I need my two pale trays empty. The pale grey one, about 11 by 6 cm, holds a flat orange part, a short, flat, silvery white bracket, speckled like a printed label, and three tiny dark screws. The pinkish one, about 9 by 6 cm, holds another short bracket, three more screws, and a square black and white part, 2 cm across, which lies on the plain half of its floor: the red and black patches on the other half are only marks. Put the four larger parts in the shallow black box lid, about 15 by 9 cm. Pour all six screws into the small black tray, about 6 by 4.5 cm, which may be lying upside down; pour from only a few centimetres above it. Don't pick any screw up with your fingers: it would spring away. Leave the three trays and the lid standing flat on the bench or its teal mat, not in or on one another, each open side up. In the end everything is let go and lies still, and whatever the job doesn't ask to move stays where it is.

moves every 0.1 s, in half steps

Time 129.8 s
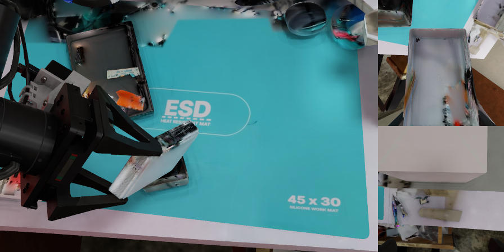C562 R589600318500589546600503495092 L471642312577564496559431542063

L491518509481504483490
L493518509479506479490
L494514511478506477490
L494508513480506475490
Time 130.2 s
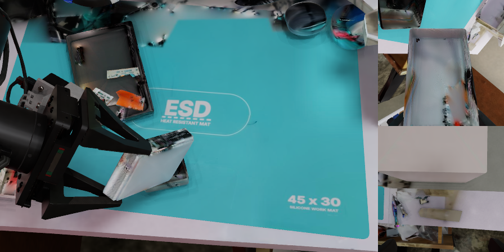C562 R589600318500589546600503495092 L469646313582556490553432550063

L494504515482506474490
L494502515482506474490
L496502511480506477490
L495500509480506477490
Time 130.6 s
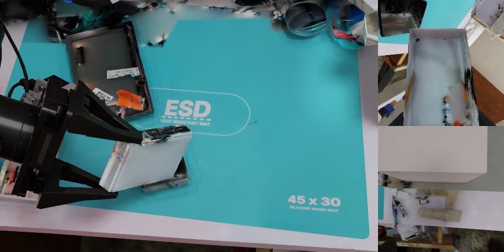C562 R589600318500589546600503495092 L467647317587546485546431555063

L495496505481506479490
L495494505481504479490
L494494503479504481490
L496494501479504481490
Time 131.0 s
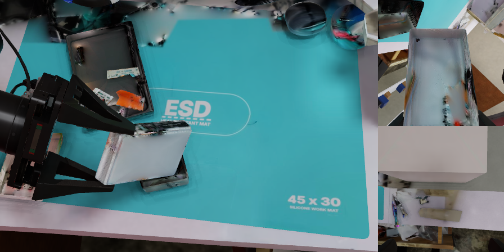C562 R589600318500589546600503495092 L466647319591537481541430558063

L496496501477502483490
L496496499477502483490
L494496499478502485490
L494496501478502485490
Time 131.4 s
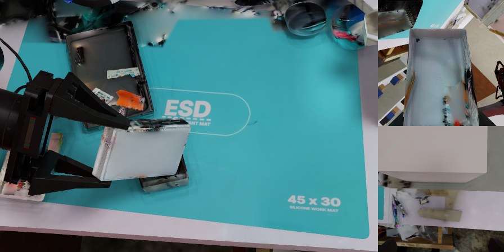C562 R589600318500589546600503495092 L465647320593530478537431562063

L496496499480500487490
L499496496480500491490
L501496494483500492490
L501496496485500496490
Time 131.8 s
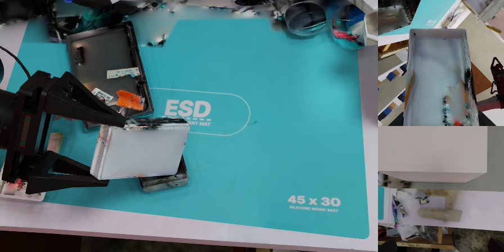C562 R589600318500589546600503495092 L464646320594526477535431563063

L502500498485500496490
L500502498486500498490
L500502498486500498490
L502504498484500498490
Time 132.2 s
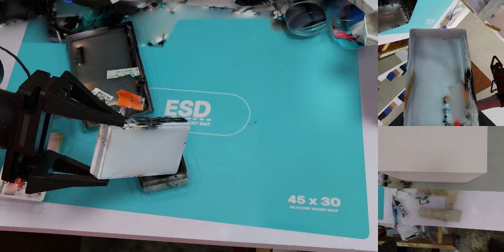C562 R589600318500589546600503495092 L464646320594525476534430563063

L502504498484500498490
L500504498484498498490
L500504498484498500490
L502504498484500500490
L502504498484500500490
L502504498484500500490
L502504498484500500490
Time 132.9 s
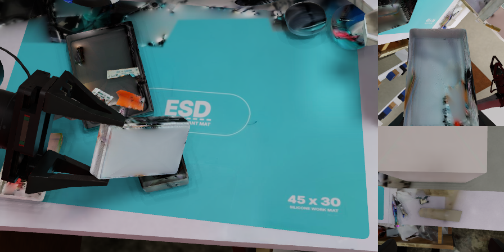C562 R589600318500589546600503495092 L464646320594525476534430563063

L502504498484500500490
L502504498486500500490
L501502496490500499490
L501500496494500499490
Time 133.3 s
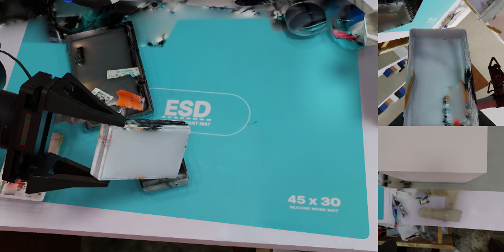C562 R589600318500589546600503495092 L464646320594524475534434566063

hold
hold
hold
hold
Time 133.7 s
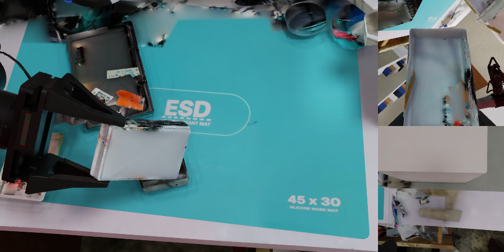C562 R589600318500589546600503495092 L464646320594523475534434567063

L503494495503500504490
L507486493507500507490
L514468486519498517490
L519452479532498528490
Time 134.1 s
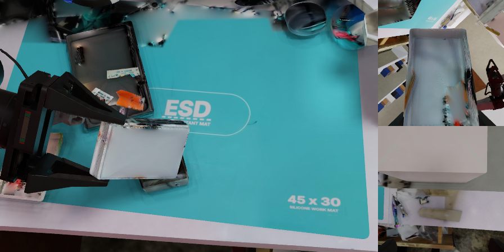C562 R589600318500589546600503495092 L465644319594526477535435568063

L526450472544500536490
L527464478545500544490
L524494484543496546490
L521512493541492549490
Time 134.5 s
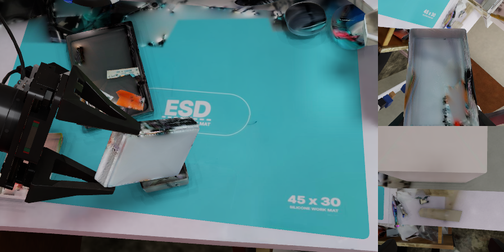C562 R589600318500589546600503495092 L470635312587545481548430553063

L518518499546490550490
L519514505550488549490
L520510511553488547490
L521510517555484546490
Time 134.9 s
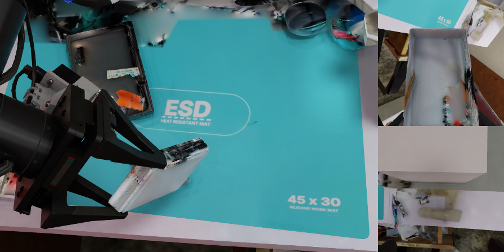C562 R589600318500589546600503495092 L474636305574566488565435540063

L529516530555480545490
L534522541557474544490
L543526556557468542490
L548526566560462540490
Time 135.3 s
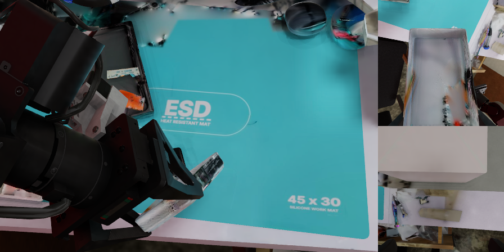C562 R589600318500589546600503495092 L481641302556583500579447529063

L553522575562460535490
L558524580561458533490
L563518584563456531490
L572500589567458527490
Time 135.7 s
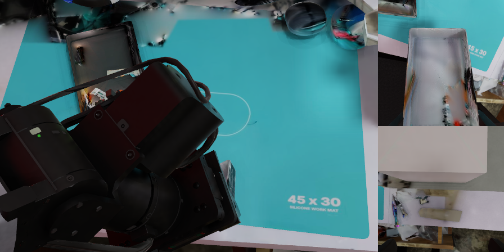C562 R589600318500589546600503495092 L487652302531594517590465527063

L578484590572460522490
L579480587572460520490
L574484580570462520490
L571486572568462522490
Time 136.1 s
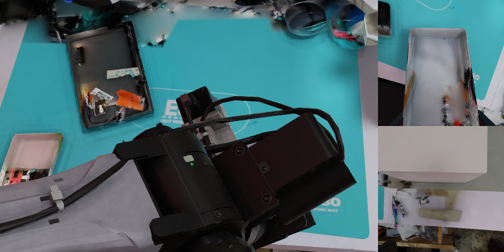C562 R589600318500589546600503495092 L499656308512591539593476529063

L564488565566464525490
L557490558565464527490
L548494552563468529490
L541496547561470531490
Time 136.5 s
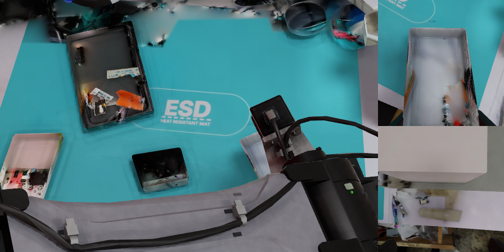C562 R589600318500589546600503495092 L511662312492582556593486535063

L522508539551476529490
L507514533540482524490
L490502528533488517490
L490498526528492512490
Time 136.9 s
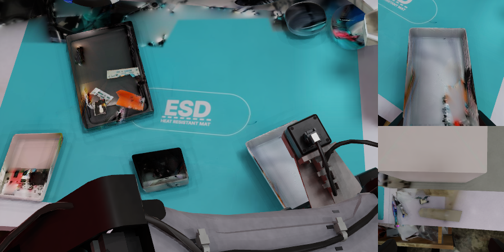C562 R589600318500589546600503495092 L513669314476576561591496541063

L494496525523496507490
L500502524521498503490
L500504524521500503490
L501504522518500501490
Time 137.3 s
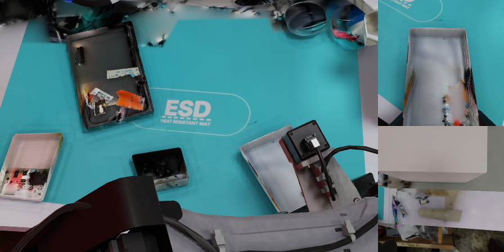C562 R589600318500589546600503495092 L511671314473575560591500541063

L503502522518502501490
L503504522518502501490
L503508520516502502490
L503510520516502502490
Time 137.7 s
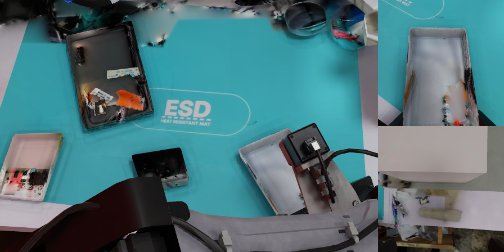C562 R589600318500589546600503495092 L511673314472575560591501541063

L503510522516502500490
L503504522516502500490
L505502521516502498490
L505502521516502498490
L505502521516502498490
L505502521516502498490
L505502521516502498490
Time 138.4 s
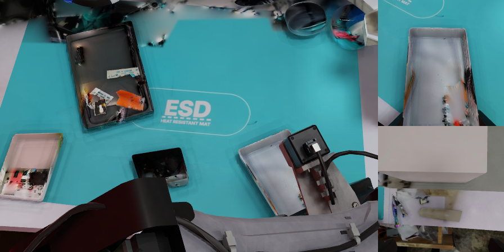C562 R589600318500589546600503495092 L511674314472574561591502541063

L505502520516502498490
L503500518514500498490
L502498514512500500490
L502496512508500499490
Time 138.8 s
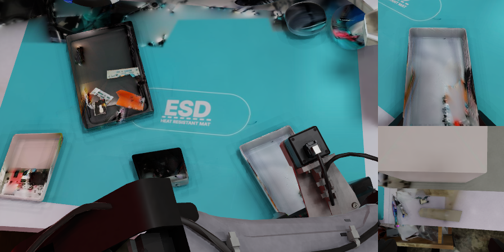C562 R589600318500589546600503495092 L511674315472572563592500540063

L503496510508500499490
L503494510508500499490
L501494508508500499490
L501494508508500499490
L501494508508500499490
L501494508506500499490
L501494508506500499490
L503494508506500499490
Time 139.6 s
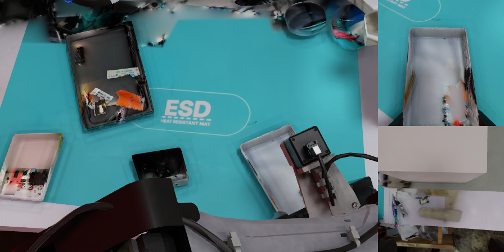C562 R589600318500589546600503495092 L511675315472572564592500540063

L501494508506500499490
L501494508506500499490
L501494508506500499490
L501494508
L501494506
L501494506
L499494506
L499498506
L497500505
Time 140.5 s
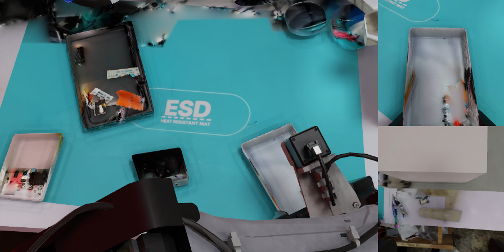C562 R589600318500589546600503495092 L512675315473572564592499540063

L497500505504500501524
L499500504504500501524
L501498504502500502517
L501498504
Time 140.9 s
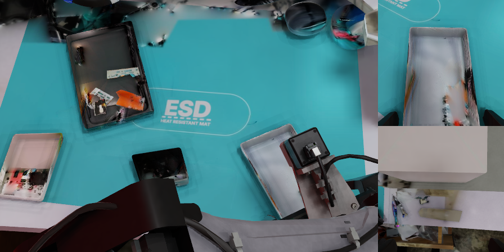C562 R589600318500589546600503495092 L511675316472571565592499540086

L501496504
L501496504
L503480506503498495500
L507466505505498491500
L513426508510498482500
L520386509512498472500
L509356507513498468500
L494340503513498466500
L460370492509498480500
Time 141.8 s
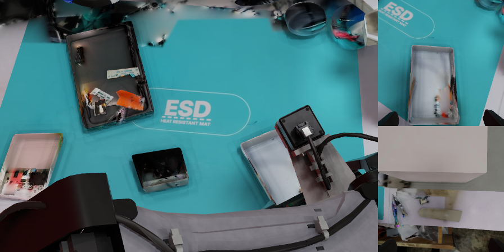C562 R589600318500589546600503495092 L512661316481572567591487540086

L433410484503498495500
L420444479501498508500
L418458478500498512500
L426456478499498510500
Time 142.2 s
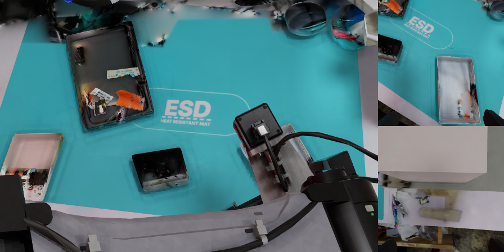C562 R589600318500589546600503495092 L501657313478572566591492540086

L437454481501500508500
L447452485501500506500
L456456486
L462460489503500504500
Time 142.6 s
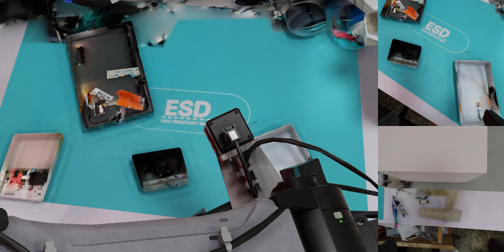C562 R589600318500589546600503495092 L494655311475571565592496540086

L466460489
L470460490502500502500
L470460490502500502500
L470460490
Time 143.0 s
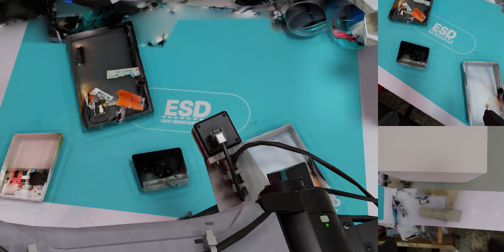C562 R589600318500589546600503495092 L491655310473571565592498540086

L468462490502500502500
L475462492
L481462493
L485464494
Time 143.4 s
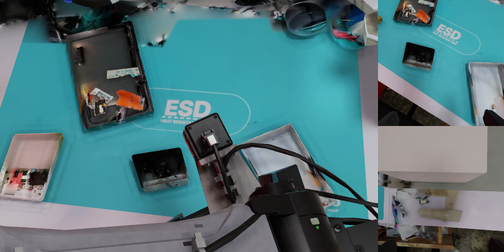C562 R589600318500589546600503495092 L489655310472571565592499540086

L485464494
L487464494
L487462496
L487462496
L487462496
L487462496
L487462496
L489468496
L492480497
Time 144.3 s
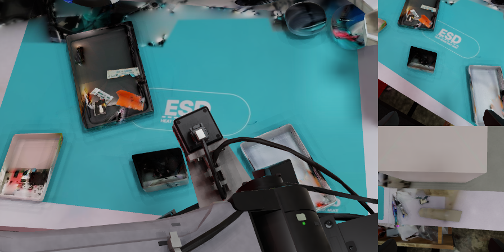C562 R589600318500589546600503495092 L488650309473571565592497540086

L496494499
hold
hold
hold
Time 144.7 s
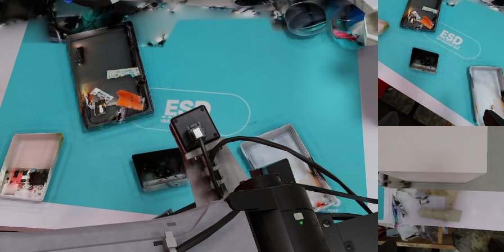C562 R589600318500589546600503495092 L487650309473571565592498540086

hold
hold
hold
hold
hold
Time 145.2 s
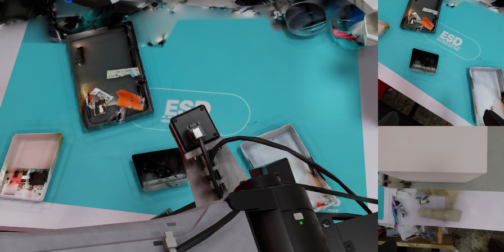C562 R589600318500589546600503495092 L487650309473570566591498540086

hold
hold
hold
hold
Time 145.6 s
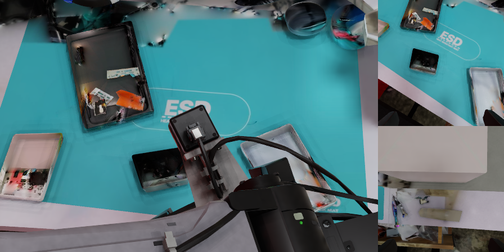C562 R589600318500589546600503495092 L487650309473570566591498541086

hold
hold
hold
hold
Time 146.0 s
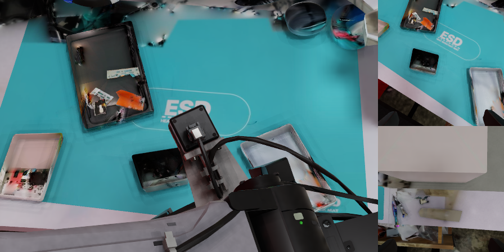C562 R589600318500589546600503495092 L487650309473570566591498541086

done
